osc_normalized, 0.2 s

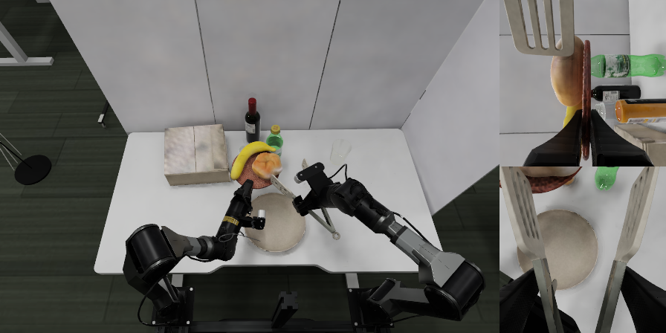R 262 -102 241, 40 28 -87, 53 -85 -3, 80. L 314 71 217, 94 -33 -6, -5 4 -100, 7. Camera -133 43 1054, 52 3 -85, 2 -100 -2

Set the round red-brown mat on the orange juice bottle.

[0.025, -0.095, -0.091, -0.014, 0.015, -0.013, -0.59, 0.000, 0.000, 0.000, 0.000, 0.000, 0.000, 1.00]
